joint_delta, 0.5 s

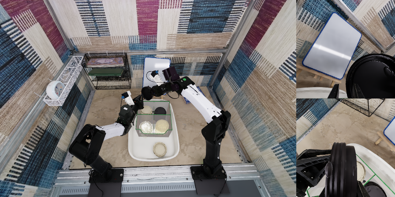R joints 31 112 121 -53 -24 2, 411 17 301, 34 68 -64, 69 -65 -32, 27. L joints -29 91 41 56 -5 -38, 417 91 255, 91 -41 7, -36 -69 63, 21. Camera -138 43 891, 64 0 -77, -3 -100 -2

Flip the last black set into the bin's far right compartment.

R492508531440564400486 L492322413465508511505
